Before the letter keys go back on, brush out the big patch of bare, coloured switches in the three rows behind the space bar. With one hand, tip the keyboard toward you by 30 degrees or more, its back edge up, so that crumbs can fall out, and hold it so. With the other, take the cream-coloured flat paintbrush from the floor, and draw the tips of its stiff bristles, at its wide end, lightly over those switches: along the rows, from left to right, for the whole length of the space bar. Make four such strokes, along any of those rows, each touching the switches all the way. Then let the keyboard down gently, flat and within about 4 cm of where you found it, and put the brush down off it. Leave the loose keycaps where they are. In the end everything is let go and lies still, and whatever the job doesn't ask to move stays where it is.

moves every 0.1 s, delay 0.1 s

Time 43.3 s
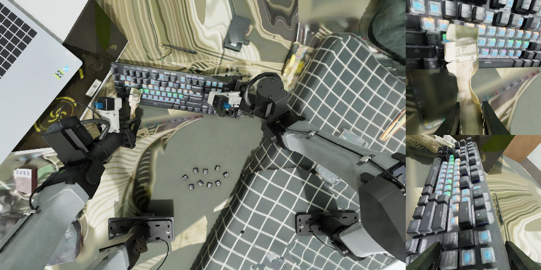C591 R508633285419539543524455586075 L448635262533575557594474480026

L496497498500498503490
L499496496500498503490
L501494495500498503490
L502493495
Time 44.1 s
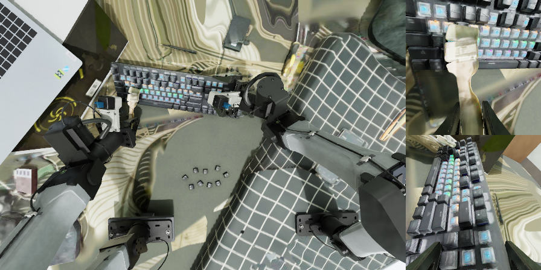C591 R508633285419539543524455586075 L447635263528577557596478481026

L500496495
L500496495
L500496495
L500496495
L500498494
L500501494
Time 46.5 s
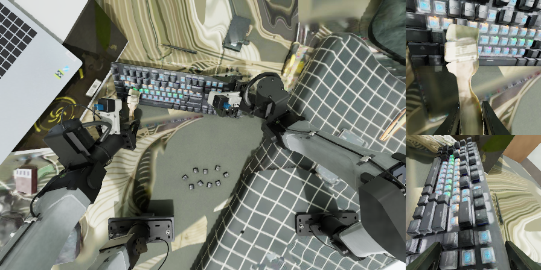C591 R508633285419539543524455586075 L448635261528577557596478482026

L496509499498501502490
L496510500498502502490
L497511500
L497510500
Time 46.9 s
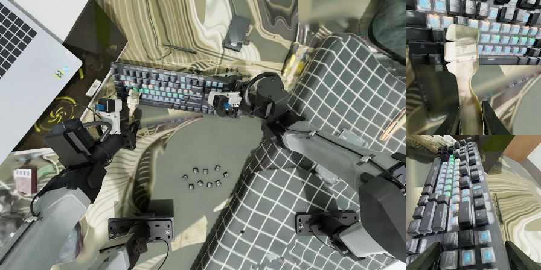C591 R508633285419539543524455586075 L447636261528578556596479482026

L496507501
L497506502
L497506502
L497506502
L497506502
L497506502
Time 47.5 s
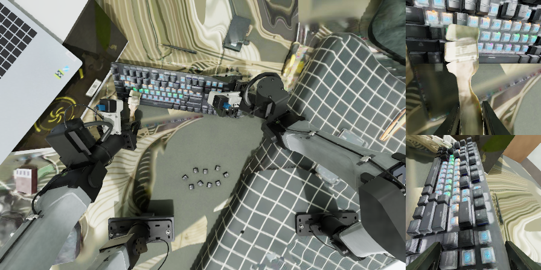C591 R508633285419539543524455586075 L448637260528578556596479482026

L497504502
L497500504
L497498504
L498498504
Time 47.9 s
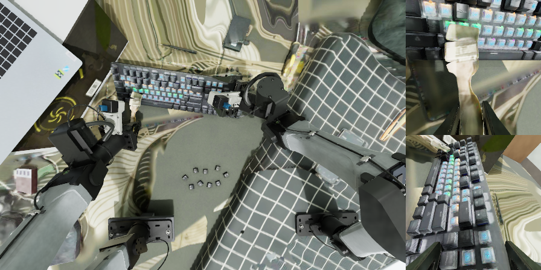C591 R508633285419539543524455586075 L447638260528579554596479481026

L498498504
L498497504
L498498504
L498498504
L498497504
L498498504
L501500506500498500490
L504502507499496501490
L504502506499496500490
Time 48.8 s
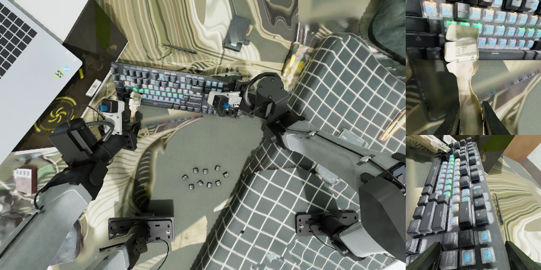C591 R508633285419539543524455586075 L447639260527580554596480482026

L505501505499496500490
L515500503499500498490
L526500501498503496490
L534502498496503495490
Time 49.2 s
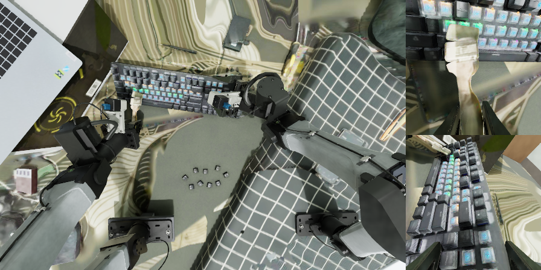C591 R508633285419539543524455586075 L448639261525580554597481483026

L540503496495504495490
L550504493494506494490
L559504490493509492490
L567503488493512490490
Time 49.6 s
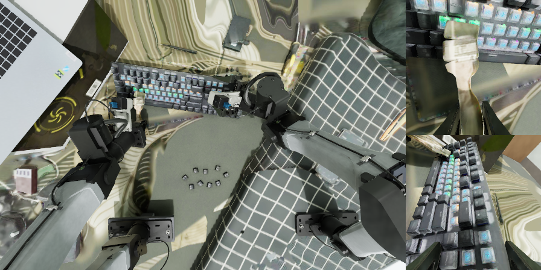C591 R508633285419539543524456586075 L451640261518583552598485491026

L576503485493515487490
L579502484494517485490
L565499488496513487490
L546499491497508490490
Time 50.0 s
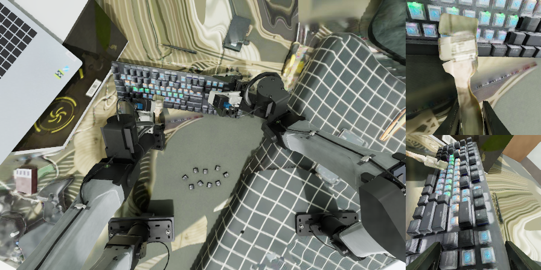C591 R508633285419539543524456586075 L468642257525586545597480483026

L534499494498504492490
L525499496498501494490
L522500496498500495490
L519500496498500495490
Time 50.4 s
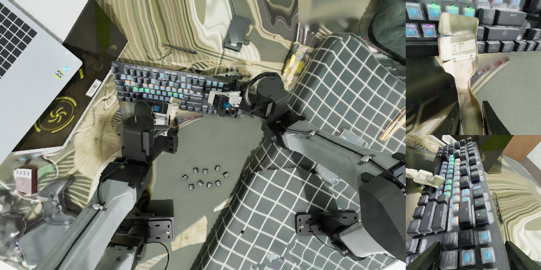C591 R508633285419539543524456586075 L478642255533585542594475476026

L513500498498500496490
L512501497498500497490
L513501498499500497490
L515500498499500497490
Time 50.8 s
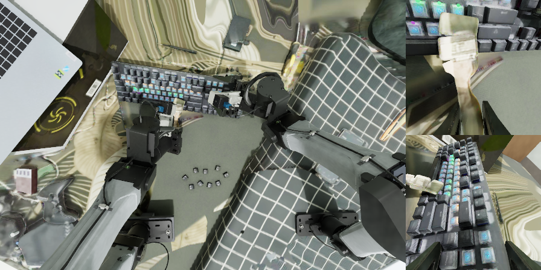C591 R508633285419539543524456586075 L481642254535584541593473476026

L516500497499501497490
L516500497499501497490
L514500497499502496490
L514500497499503496490
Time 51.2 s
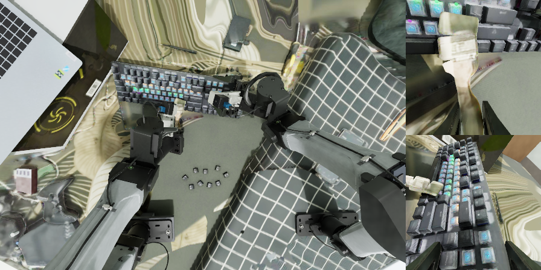C591 R508633285419539543524456586075 L482642254533585541594473479026

L513500497499503496490
L513500497499503496490
L513500497499503496490
L513500497499503496490
L513500497499503496490
L513500497500504496490
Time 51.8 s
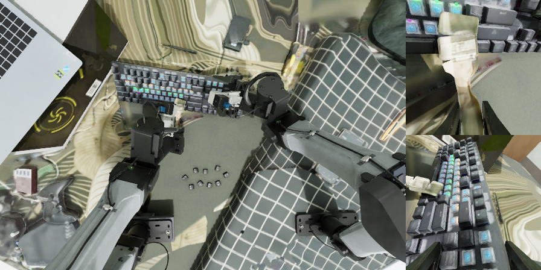C591 R508633285419539543524456586075 L482642254533585541594473480026

L512500497500504497490
L512500497500504497490
L512500497500504497490
L512500497500504497490
L512500497500504497490
L512500497500505497490
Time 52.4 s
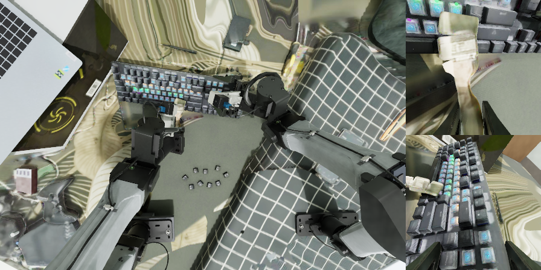C591 R508633285419539543524456586075 L482642254533585542594473480026

L511500497500505497490
L511500497500505497490
L512500497500505497490
L507483505505502497490
L503466513511500497490
L495464509509500498490
L485467503504501499490
L472480496498501502490
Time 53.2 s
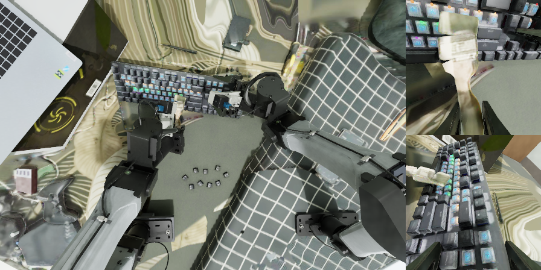C591 R508633285419539543524456586075 L482636255535582545594472479026

L463485500498501503490
L462489505499502503490
L462495506499503503490
L463497508500504502490
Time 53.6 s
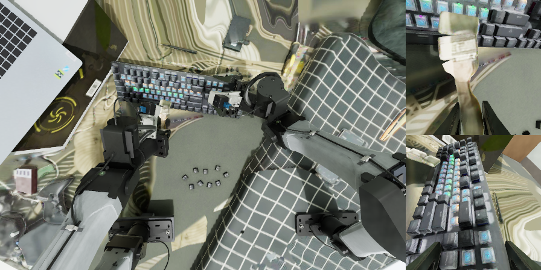C591 R508633285419539543524456586075 L470636252531587538595473484026

L463500508500504502490
L466500510502503502490
L470499511503503501490
L476498509503503501490
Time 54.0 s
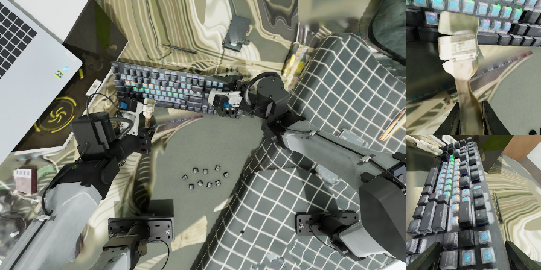C591 R508633285419539543524456586075 L458637254530588537595475484026

L480498509503502500490
L485498508503502500490
L487498508503502500490
L489498508503501500490
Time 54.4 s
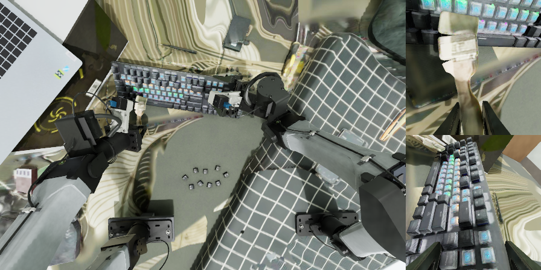C591 R508633285419539543524456586075 L452638256529588538595475483026

L490497509504501500490
L491497510504500500490
L491497511504500500490
L491498511503500500490
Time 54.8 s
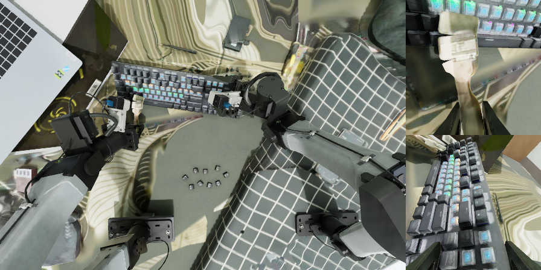C591 R508633285419539543524456586075 L449639257529587539595476483026

L492497510
L494496508
L496495507
L497495506
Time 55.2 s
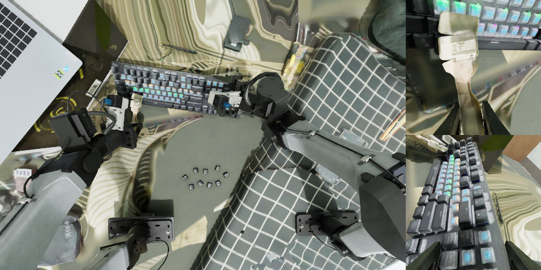C591 R508633285419539543524456586075 L448640258529587539595476483026

L497495506
L497495506
L497495506
L497495506
L497496505
L498497503
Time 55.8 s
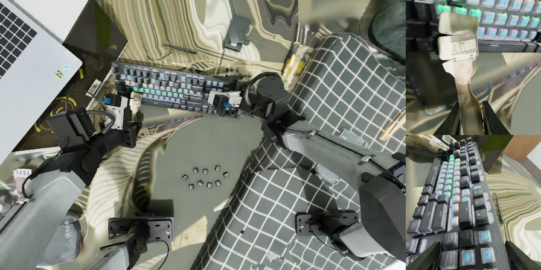C591 R508633285419539543524456586075 L448639259529587541595476482026

hold
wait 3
L500502501
L501505501499500501490
L502507502
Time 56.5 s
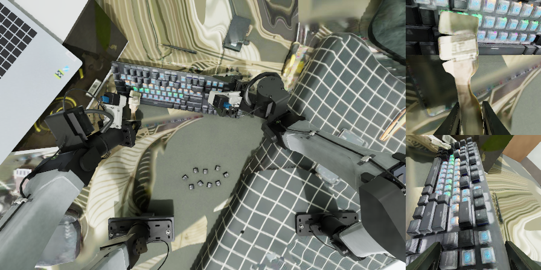C591 R508633285419539543524456586075 L447638260530586541595476482026

L503508503499499502490
L503506502
L503505500
L513505498497500501490
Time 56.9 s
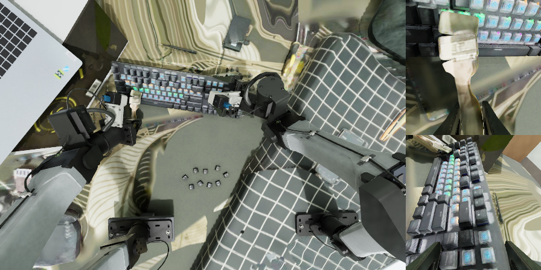C591 R508633285419539543524456586075 L447640261529586542595477482026

L522505496496502500490
L531506494494502499490
L535506492493502499490
L545505490493504498490
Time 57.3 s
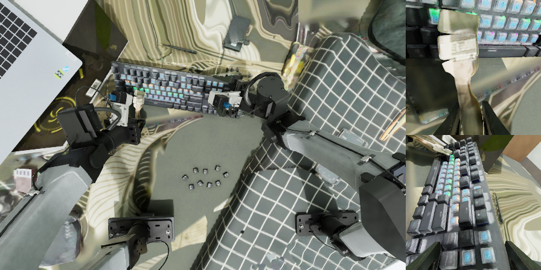C591 R508633285419539543524456586075 L450641261527588540596478483026

L554504488493507495490
L563503486494510493490
L571502484494513490490
L559502485495508492490
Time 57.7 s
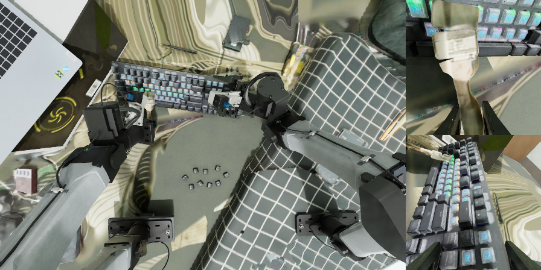C591 R508633286419539543524456586075 L463642259527590534596479480026

L542503486494502495490
L535504487495500496490
L532504488495499497490
L528504490496499497490
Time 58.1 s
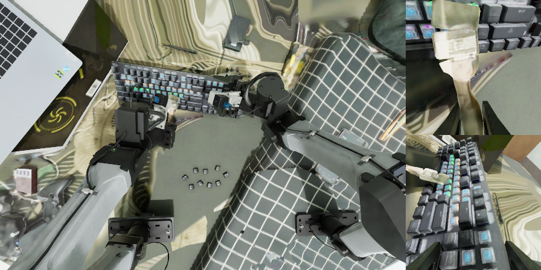C591 R508633285419539543524456586075 L477641256535589529592473473026

L524505491496499497490
L513489500502497498490
L508474507508498498490
L498471501506499499490
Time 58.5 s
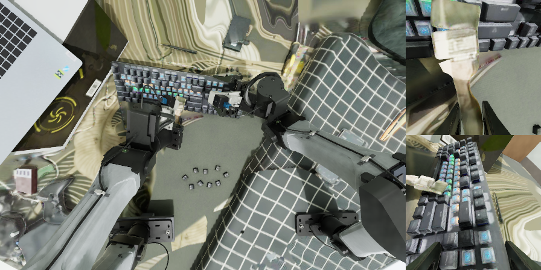C591 R508633285419539543524456586075 L482641255536589528592471475026

L487472495502500501490
L474482490496500503490
L464488494496500504490
L461495499497500504490
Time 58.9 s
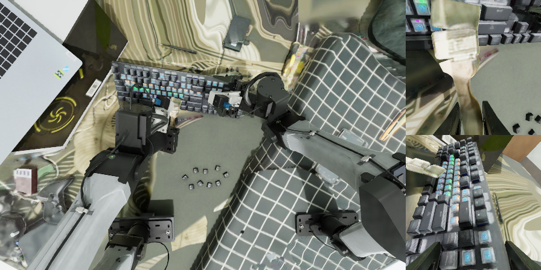C591 R508633285419539543524456586075 L477636253534590525593471477026

L462501500497501504490
L463503502498502504490
L463505502498502504490
L466506503499502503490
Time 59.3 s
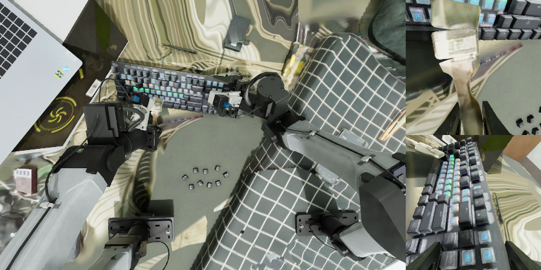C591 R508633285419539543524456586075 L464635253531593523595473481026

L471504504
L477504503500502502490
L482504502501501501490
L486504502
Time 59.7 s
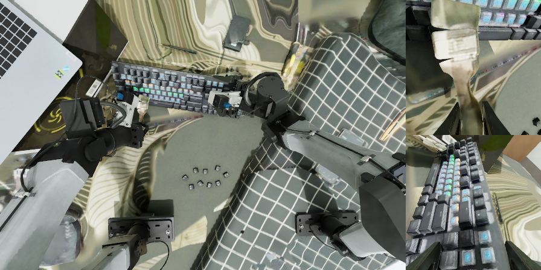C591 R508633285419539543524456586075 L453637256528593523595475482026

L489504502
L491503504501501501490
L493502503
L494502504
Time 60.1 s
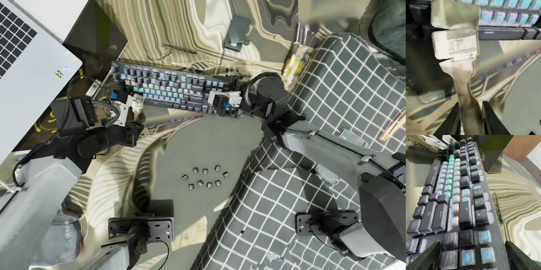C591 R508633285419539543524456586075 L449638256528593523595476482026

L494503505501500501490
L494504506
L496503504
L498502502
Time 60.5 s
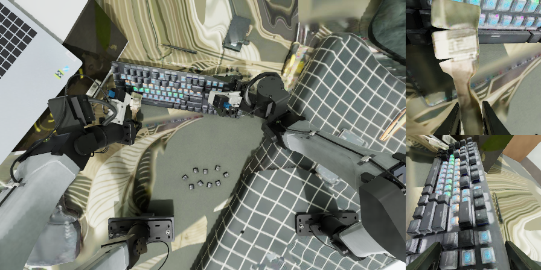C591 R508633285419539543524456586075 L448639258528593524595476481026

hold
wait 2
L500503502501499500490
L501504504501498501490
L502507503
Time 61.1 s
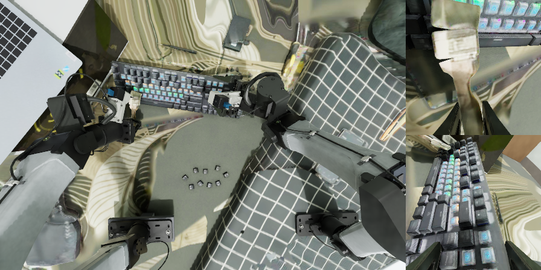C591 R508633285419539543524456586075 L447639260527593526595477481026

L504508501498497501490
L503508499497497501490
L504506498497497501490
L513505497497500500490
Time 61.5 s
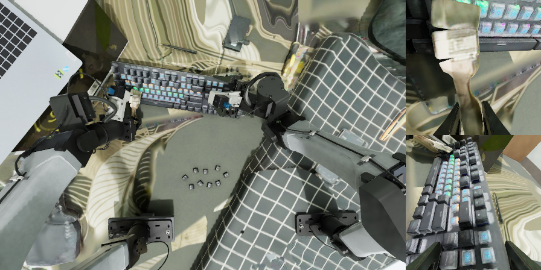C591 R508633285419539543524456586075 L447640261527592527596477482026

L522504496497501499490
L531503494496502499490
L541503493494504498490
L550503491494506496490
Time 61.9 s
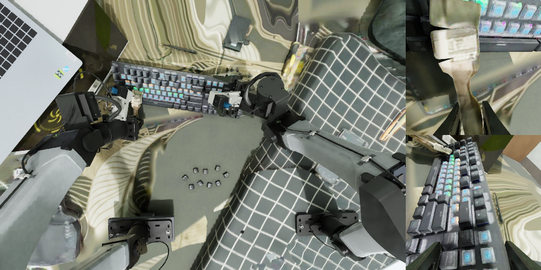C591 R508633285419539543524456586075 L449641260524594525597480486026

L559502489495509493490
L559501488495508493490
L550502487494504495490
L541503487494500497490
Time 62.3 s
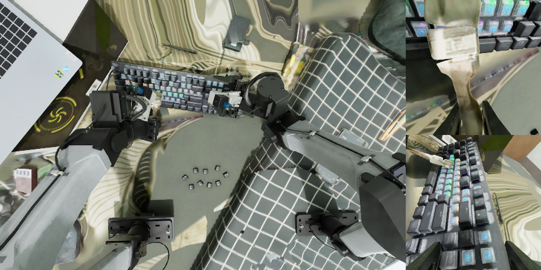C591 R508633286419539543524456586075 L465641259529594519594476476026

L538503486494499497490
L542503485495502496490
L547502484496505494490
L534503487496501495490
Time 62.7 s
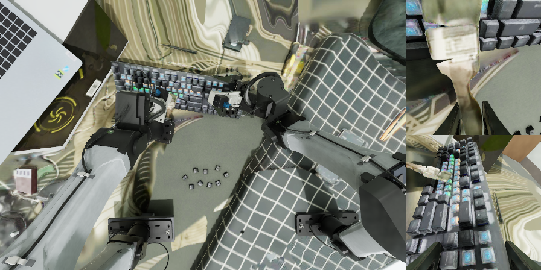C591 R508633286419539543524456586075 L476641257531594516593474475026

L523505488496499497490
L512491496501497498490
L504476503506496498490
L491474498503497500490
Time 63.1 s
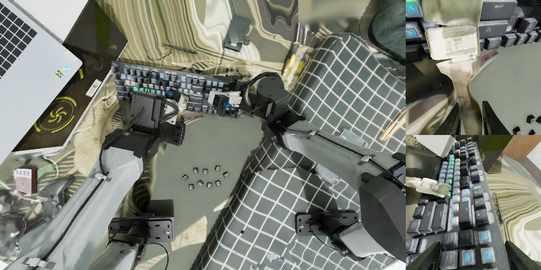C591 R508633286419539543524456586075 L483640256534593516592471473026

L482476491500498502490
L471490487494498504490
L463499490493499504490
L473499496497500503490
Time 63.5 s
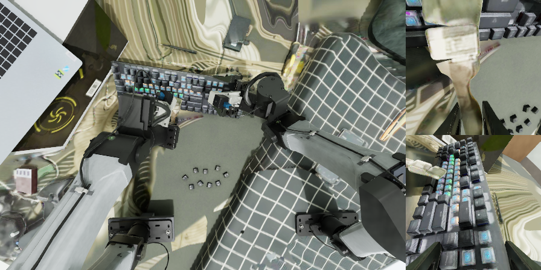C591 R508633286419539543524456586075 L477636252532594512593471478026

L473500499498501503490
L470502498497501504490
L463504500498501504490
L461506502498500504490
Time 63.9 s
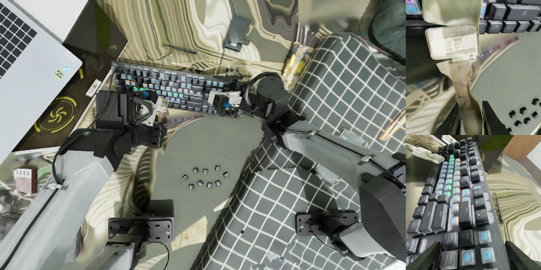C591 R508633286419539543524456586075 L467635253530595510594472480026

L463506503499501504490
L468506503500501504490
L474505502501501504490
L479505501501501503490
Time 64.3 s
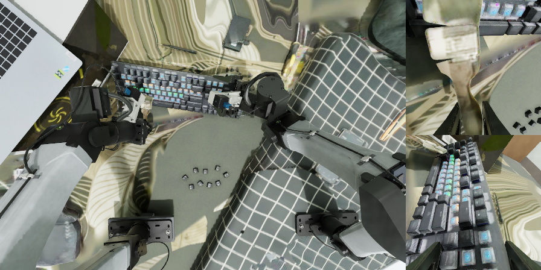C591 R508633286419539543524456586075 L456637255529595511595474482026

L482505503501501503490
L485504504
L487503504501500503490
L489503502
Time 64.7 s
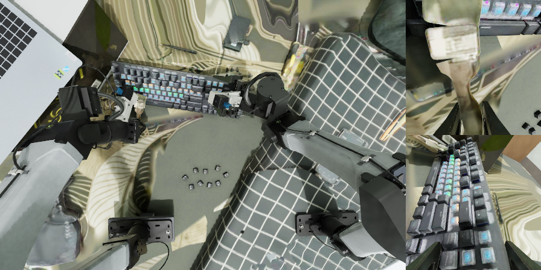C591 R508633286419539543524456586075 L451638256528595512595475482026

L490504503
L491504504501499502490
L491505505
L493504502
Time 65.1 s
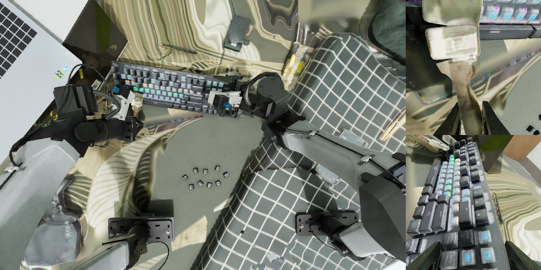C591 R508633286419539543524456586075 L449639258527595514595475482026

L496503500
L497502500
L498501500
L498501499
L498501499
L498501499
L498501499
L498501499
L498501499
L498501499
L498501499
L498501499
L498501499
